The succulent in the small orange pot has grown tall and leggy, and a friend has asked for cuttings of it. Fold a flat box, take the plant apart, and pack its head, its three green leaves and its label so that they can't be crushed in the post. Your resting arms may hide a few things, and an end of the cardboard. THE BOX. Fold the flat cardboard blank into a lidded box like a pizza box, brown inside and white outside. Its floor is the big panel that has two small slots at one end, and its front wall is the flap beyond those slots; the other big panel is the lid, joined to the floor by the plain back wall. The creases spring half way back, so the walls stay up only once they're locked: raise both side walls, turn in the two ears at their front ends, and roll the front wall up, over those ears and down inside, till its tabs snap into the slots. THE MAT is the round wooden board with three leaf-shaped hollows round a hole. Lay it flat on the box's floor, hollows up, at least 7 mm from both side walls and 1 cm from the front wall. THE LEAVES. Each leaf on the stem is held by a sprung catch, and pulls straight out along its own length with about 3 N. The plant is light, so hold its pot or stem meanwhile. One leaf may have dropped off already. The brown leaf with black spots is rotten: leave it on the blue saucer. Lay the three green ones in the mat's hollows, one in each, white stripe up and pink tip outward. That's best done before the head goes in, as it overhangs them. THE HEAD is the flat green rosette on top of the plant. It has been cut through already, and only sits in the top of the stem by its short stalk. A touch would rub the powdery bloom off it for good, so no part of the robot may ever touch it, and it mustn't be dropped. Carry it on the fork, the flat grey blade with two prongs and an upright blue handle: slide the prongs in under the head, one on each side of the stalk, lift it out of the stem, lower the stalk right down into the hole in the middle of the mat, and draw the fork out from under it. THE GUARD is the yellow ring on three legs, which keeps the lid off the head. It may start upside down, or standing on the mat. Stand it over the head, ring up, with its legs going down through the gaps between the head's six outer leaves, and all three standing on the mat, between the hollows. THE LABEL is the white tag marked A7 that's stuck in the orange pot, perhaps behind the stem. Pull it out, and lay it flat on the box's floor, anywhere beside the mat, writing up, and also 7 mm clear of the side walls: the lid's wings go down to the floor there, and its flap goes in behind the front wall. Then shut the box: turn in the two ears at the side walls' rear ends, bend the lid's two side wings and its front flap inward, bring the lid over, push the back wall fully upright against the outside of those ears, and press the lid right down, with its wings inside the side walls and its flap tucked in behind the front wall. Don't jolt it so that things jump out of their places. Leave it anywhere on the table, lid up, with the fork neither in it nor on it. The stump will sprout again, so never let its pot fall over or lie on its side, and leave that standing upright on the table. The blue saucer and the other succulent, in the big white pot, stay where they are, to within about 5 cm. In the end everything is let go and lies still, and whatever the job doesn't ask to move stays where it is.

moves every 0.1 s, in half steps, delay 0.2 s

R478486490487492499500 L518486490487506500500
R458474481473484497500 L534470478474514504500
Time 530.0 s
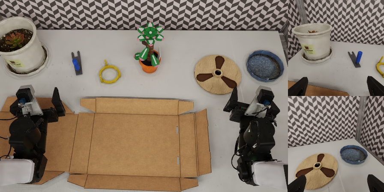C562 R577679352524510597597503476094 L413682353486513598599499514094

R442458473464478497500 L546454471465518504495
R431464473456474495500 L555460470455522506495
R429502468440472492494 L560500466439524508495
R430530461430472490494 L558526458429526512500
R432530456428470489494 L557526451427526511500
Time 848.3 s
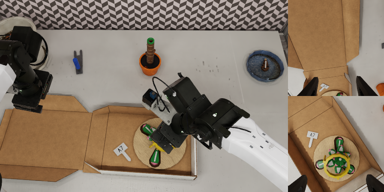C562 R508674321463589528561500579090 L421672339493599509522493597059

R512516503495558515500 L504516563525540536500
R514516504494558517500 L503516565525540536500
R516516503494558517500 L505514566527540537500
R517514506494558517500 L506510569529540537500
R515516505495558515500 L508508570529540537500
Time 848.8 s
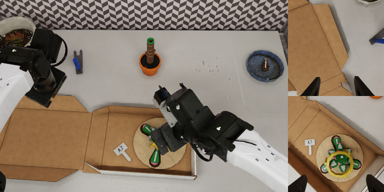C562 R511676320465587536582509556090 L424676348481595525546487588054

R515516505495558515500 L507504571530540536494
R518518504495558515500 L508500574532540536494
R520520505497558516500 L508500574532538536495
R520522505497558516500 L513498574532540536500
R512534508499552513500 L514496575534540535500
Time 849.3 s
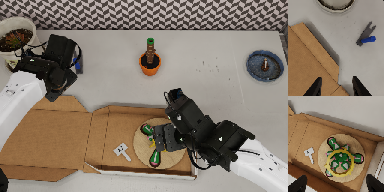C562 R513677319470585543594519527090 L427679358473586542569486571048

R507546510498544510500 L514496575534540535500
R499562513499532506500 L516496575534540535500
R493572515499522502500 L520492577535540534500
R494562513500514500500 L521494580535540534494
R497540512503508499500 L522498578535540534494
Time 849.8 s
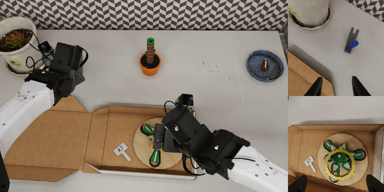C562 R513682319475584549596527503090 L430682368473574561587492549047

R502520510504506500500 L517492560530528525500
R503516508503506499500 L509498548525518518500
R506520505 L505500537522510510500
R507522503 L503508532517508506500
R508520501 L500516524514504504500
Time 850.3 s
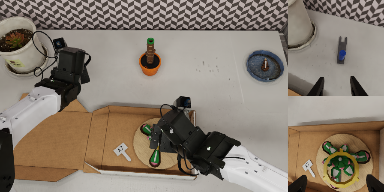C562 R512686320475583550596528500090 L433686377476563574595500530041

R506516501 L501512522512504503500
R504508502 L502508521512504503500
L500508520512504503500
L499510517511502501500
L497512516511502501500
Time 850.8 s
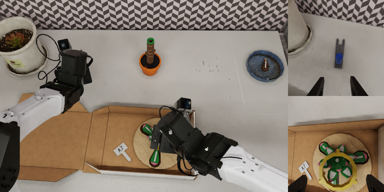C562 R513688320478584550596527499090 L433689380477560577596502527041

L496506514509502500500
L497500512509502500500
L496496509509500500500
L496496509509500500500
L497498507507500499500
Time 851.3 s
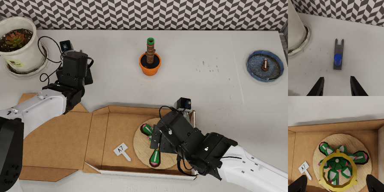C562 R513688320478584550596526499090 L434691381478559578597502526041

L495498506506500501500
L495498506
L498498505
L498498504
hold
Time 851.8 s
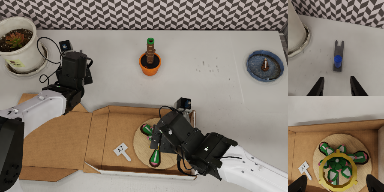C562 R513688320478584550596526499090 L433691382478557579597502526041

hold
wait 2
R498510499
R500522500
R497530501
R497530501
